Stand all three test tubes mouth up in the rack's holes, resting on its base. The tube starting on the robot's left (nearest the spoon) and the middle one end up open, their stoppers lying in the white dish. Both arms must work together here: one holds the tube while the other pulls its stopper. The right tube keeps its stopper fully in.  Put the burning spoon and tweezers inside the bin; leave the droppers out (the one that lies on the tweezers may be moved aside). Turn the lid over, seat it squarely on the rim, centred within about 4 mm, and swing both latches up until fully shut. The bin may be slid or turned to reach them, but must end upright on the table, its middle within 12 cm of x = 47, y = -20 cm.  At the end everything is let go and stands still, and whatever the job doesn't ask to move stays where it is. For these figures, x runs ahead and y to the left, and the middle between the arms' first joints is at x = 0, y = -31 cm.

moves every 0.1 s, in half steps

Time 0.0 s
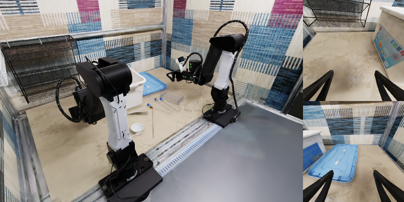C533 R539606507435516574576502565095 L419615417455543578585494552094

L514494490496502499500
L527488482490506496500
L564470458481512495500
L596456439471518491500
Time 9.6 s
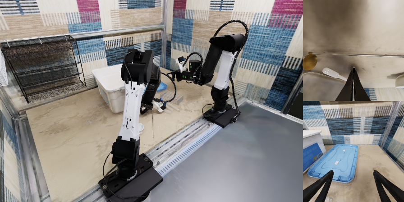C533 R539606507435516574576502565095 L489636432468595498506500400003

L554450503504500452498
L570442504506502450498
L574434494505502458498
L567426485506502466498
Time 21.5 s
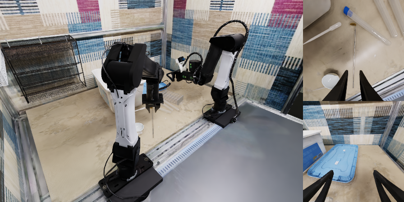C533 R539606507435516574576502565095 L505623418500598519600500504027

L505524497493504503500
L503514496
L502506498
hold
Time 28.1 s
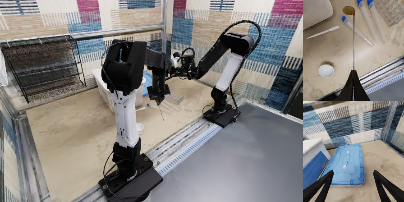C533 R528599504443527578582521553095 L513607418502597524598493518002

R499546492413576497500 L483354493509442483499
R509560485412578493500 L464380500505442485499
R514572478410578491500 L439416526505444485499
R517576470411578489500 L419434549509448485499
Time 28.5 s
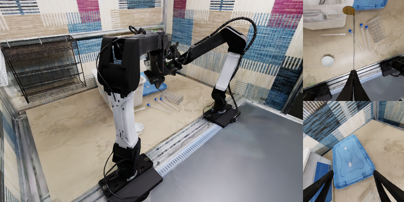C533 R520601504466557575591539513095 L509587422504595532589482543002

R518574465413576489479 L399460580513452486499
R520568457414576492479 L394478602515460484499
R516570452414574492470 L393492618517464483499
R512570443414570494481 L397492631523468482499
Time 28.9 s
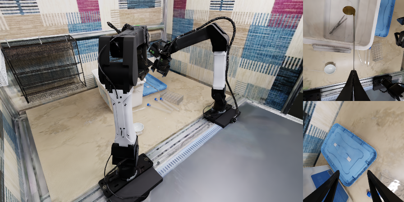C533 R514607502486582555587537467061 L489584437499592538573475563002

R510570441412568493471 L399484639528472480499
R509568437412568493481 L401476643532472481499
R512560441416564494475 L396474645534472481499
R512554439420560493485 L395476642534470481499
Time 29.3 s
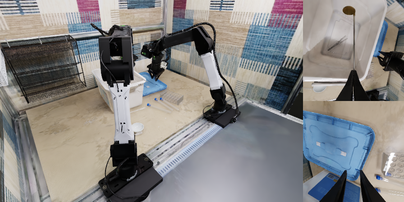C533 R509615498494597524570521432028 L471582457497587549558462572002

R518540442435546491486 L400482635530472481499
R521530447447536489494 L405488628527474482499
R526518454464522488500 L424512603521482485499
R528510464476512488500 L440536579512490488499
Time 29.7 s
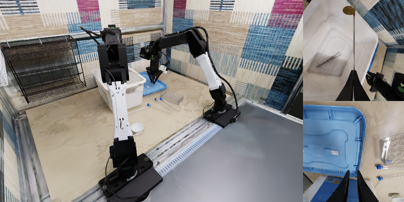C533 R507619494494600505558508419019 L455584475494582557545451575002

R529508472484508487500 L463572551500500490499
R528506478486504487500 L478592537495508493499
R530506481488504486500 L495624515487516496499
R529506483490502486500 L508648503480524499499
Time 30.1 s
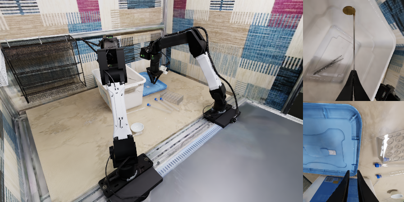C533 R508619493495600502556505417019 L452599478498586550544456578002

R527506486492502486500 L511658498478528500499
R520506489494502489500 L511656498480528501499
R514506492495500493500 L510626502488524502499
R509504497 L507596507494518501499
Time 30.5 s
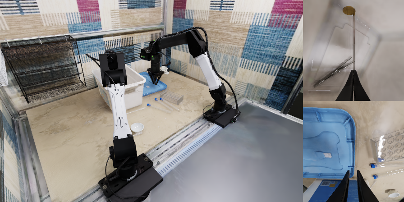C533 R510619491499600499556500417019 L454622474502593537552468579002

R504500499 L502566512502514500499
L499554516506510499499
L500540512504506499499
L500528512504506499499
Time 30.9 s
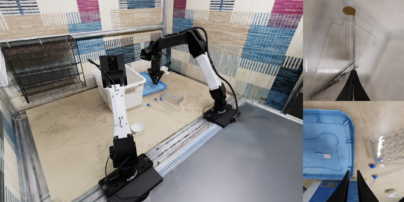C533 R511619491500600499555499417019 L453629475502593537554468578002

L500520510504504499499
L501516508503504496499
L501516504
L501516504
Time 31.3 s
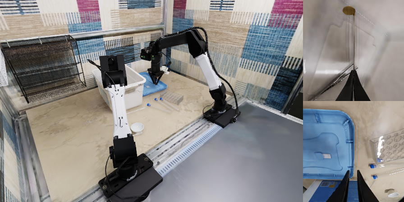C533 R511619491500600499555499417019 L453629476502593538554467577002

L502514502
L502510502
L502504502502502500515
L500502500500502500515
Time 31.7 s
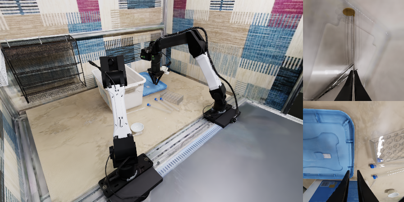C533 R511619491500600499555499417019 L454631476504592538556466576010

L500502498500500500511
hold
hold
hold
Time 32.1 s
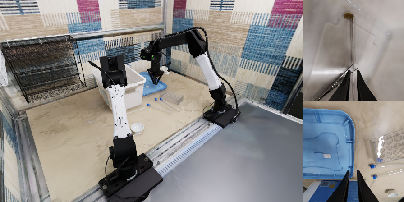C533 R511620491500600499556499417019 L454632476504592538556467576015

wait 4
L498496500
hold
L498496500
L498496500
L500496502
L500494502
L498494502
L498494502
L500494502
L502478502504502503500
L504462501505502505500
L512416502512506512500
L520370501517510517500
L522324502524512524500
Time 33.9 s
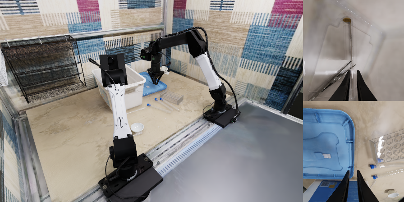C533 R511620491500600499556499417019 L455624476502591541558466574015

L530302503528514529500
L530302501525516531500
L527308498525514533500
L521326493521512532500
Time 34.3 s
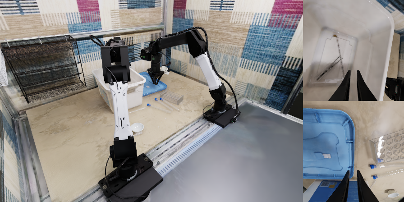C533 R511620491500600499556499417019 L460595478494584554567463564015

L518342487517512531500
L523372486511510530500
L529400483507510532500
L542446481498510536508
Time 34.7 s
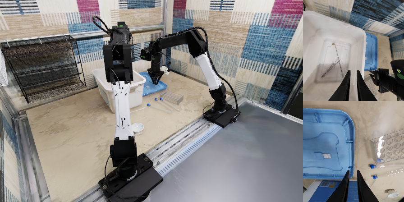C533 R511620491500600499556499417019 L465578478487578561575468558017

L552478478493508539508
L562508480488508545512
L566530481486506548508
L562538484485504550511
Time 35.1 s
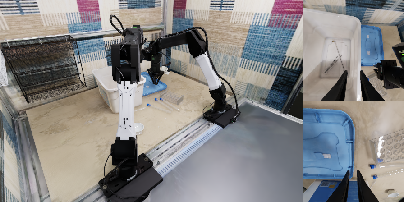C533 R511620491500600499556499417019 L478583476477581555584487553031

L555538489487502551508
L535528496493500543507
L516532499492498535500
L498534502494496525500
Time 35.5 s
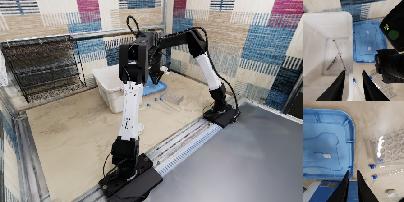C533 R511620491500600499556499417019 L488586474467578554586502550039

L489528504495496519500
L487520504496496513500
L489512506498496512500
L491514507498498510500
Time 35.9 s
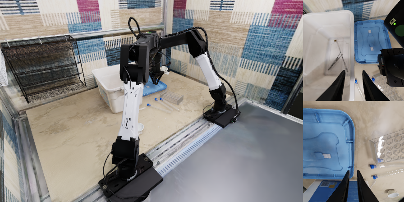C533 R511620491500600499556499417019 L487588474463577552586506551039

L493512507498498510500
L495510505499498508500
L495506503
L497500504
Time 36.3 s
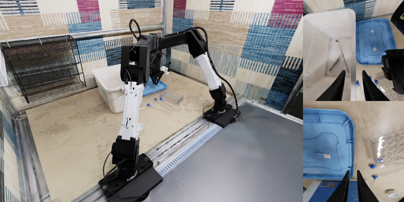C533 R511620491500600499556499417019 L485590474460577550585510552039

L500494502
L500492502
L500492502
L502494500
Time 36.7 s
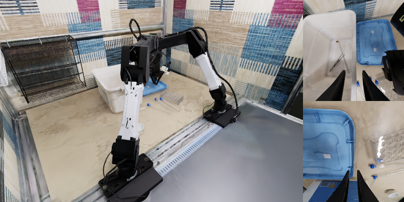C533 R511620491500600499556499417019 L485589474459576551585510552039

L502496500
hold
hold
L500514498
L501528496
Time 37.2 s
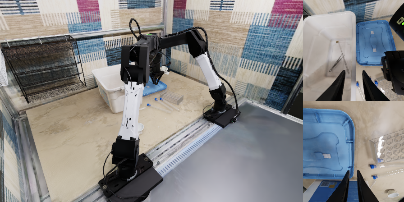C533 R511620491500600499556499417019 L485590475459576551585510552039

L499542494
L497542491
L499522496
L500504500511500498500
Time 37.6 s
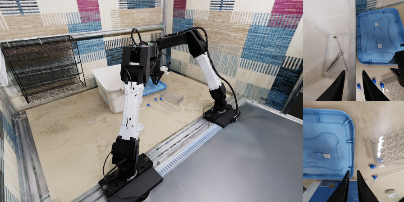C533 R511620491500600499556499417019 L485602473459578547585514552039

L500484500511500496500
L500470500511500496500
L500462498511500496500
L501464496509500497500
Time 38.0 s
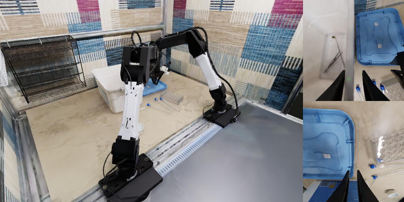C533 R511620491500600499556499417019 L485603474459577548585512552039

L501466494507500497500
L499466492507500497500
L499470492507500497500
L501482494
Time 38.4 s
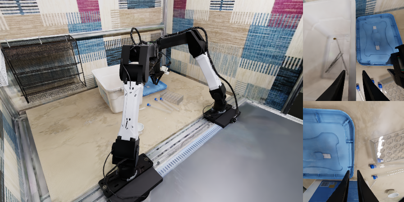C533 R511620491500600499556499417019 L485598474459576551585510552039

L502498498500500498468
L502512500498500500468
L502514500496500499483
L502514500496502499494
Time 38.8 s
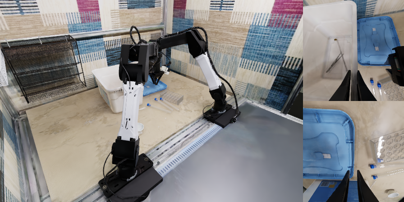C533 R511620491500600499556499417019 L485597473459575552584509553014

L502514500496502499494
L502514500496502499494
L504514501
L504514501
L496514487498510500490
L490514476498516500490
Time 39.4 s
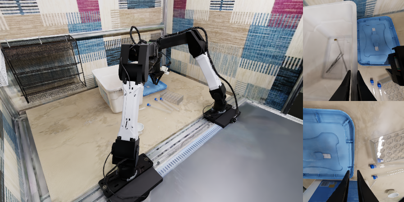C533 R511620491500600499556499417019 L485597473461575553586509551015

L474512451496532501490
L457514432493544503490
R502516500 L442514421493552503490
R502530500 L439514419493556503490
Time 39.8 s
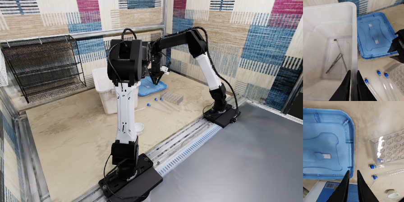C533 R511621491500600499556499417019 L479597463472574561594508534015

R502552500 L440512423493558505490
R499566504 L444514426493560505490
R495562507 L446512426493562507490
R492556509 L446512426493564507490
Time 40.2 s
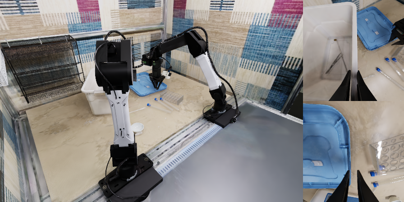C533 R512628490501600498556498417019 L467597451488574566599508509015

R490548510 L446514426493564507490
R492550509 L447514428493564507490
R495542507 L464514437493556507490
R497536506 L478514448493546507490
